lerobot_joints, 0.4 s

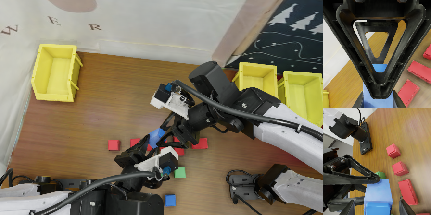R joints 42 78 49 -32 -49 -4, 138 -14 160, -27 78 -56, 76 -19 -62, 54. L joints -94 75 38 -16 -54 -10, 120 16 146, 79 -41 -46, -61 -59 -52, 31. Camera 49 -2 728, 27 -2 -96, -2 -100 1
{"right_j1.pos": 41.8, "right_j2.pos": 78.1, "right_j3.pos": 49.3, "right_j4.pos": -31.7, "right_j5.pos": -49.1, "right_j6.pos": -4.1, "right_grip.pos": 58, "left_j1.pos": -93.8, "left_j2.pos": 74.6, "left_j3.pos": 37.8, "left_j4.pos": -15.9, "left_j5.pos": -53.6, "left_j6.pos": -10.1, "left_grip.pos": 34}

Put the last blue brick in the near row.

{"right_j1.pos": 44.1, "right_j2.pos": 79.0, "right_j3.pos": 48.0, "right_j4.pos": -27.9, "right_j5.pos": -47.3, "right_j6.pos": 0.6, "right_grip.pos": 50, "left_j1.pos": -93.8, "left_j2.pos": 74.6, "left_j3.pos": 37.8, "left_j4.pos": -15.9, "left_j5.pos": -53.6, "left_j6.pos": -10.1, "left_grip.pos": 0}
